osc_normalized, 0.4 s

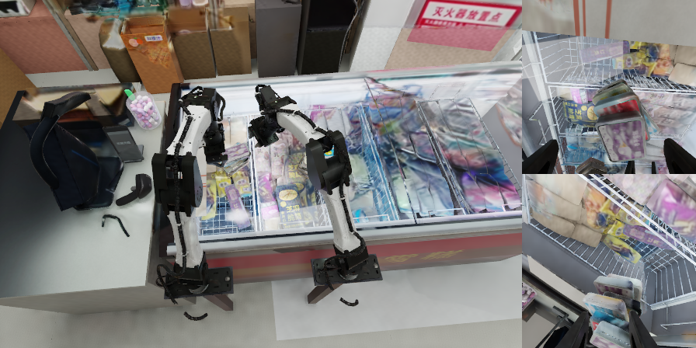R 467 21 78, 16 42 -89, -81 -46 -36, 36. L 397 147 123, 4 -8 -100, 100 9 3, 94. Camera -165 35 956, 49 -3 -87, -8 -100 -2

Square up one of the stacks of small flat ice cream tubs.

[-0.029, 0.031, -0.266, 0.013, 0.106, 0.034, 1.00, 0.000, 0.000, 0.000, 0.000, 0.000, 0.000, -1.00]
